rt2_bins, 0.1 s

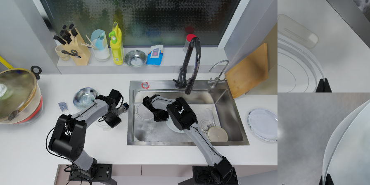R 356 -107 72, -2 -48 -88, 0 -88 48, 3. L 250 218 256, 0 0 -100, -73 -68 0, 2. Camera -104 49 1167, 52 3 -85, 3 -100 -2

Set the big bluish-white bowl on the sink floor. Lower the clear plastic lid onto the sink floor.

0 128 128 128 128 128 128 255 128 128 128 128 128 128 255
